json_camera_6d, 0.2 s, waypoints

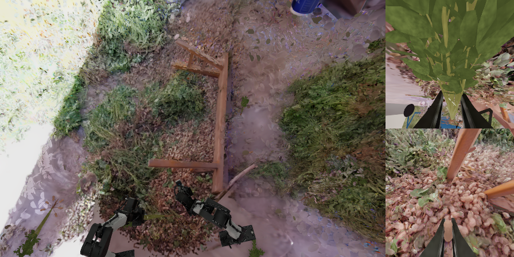R -81 402 1390, -36 -33 87, 87 -46 18, 11. L -308 579 1323, 42 41 81, -4 -88 47, 30. Camera 1520, 0 -45 -89
{"right": {"position": [-0.081, 0.402, 1.390], "rotation": [-0.347, -0.821, -0.453, 0.867, -0.465, 0.180], "gripper": 0.011}, "left": {"position": [-0.308, 0.579, 1.323], "rotation": [-0.907, 0.227, 0.356, -0.036, -0.882, 0.470], "gripper": 0.030}}

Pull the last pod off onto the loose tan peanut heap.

{"right": {"position": [-0.063, 0.362, 1.390], "rotation": [-0.213, -0.748, -0.629, 0.875, -0.433, 0.218], "gripper": 0.009}, "left": {"position": [-0.308, 0.579, 1.323], "rotation": [-0.907, 0.227, 0.355, -0.036, -0.882, 0.470], "gripper": 0.000}}
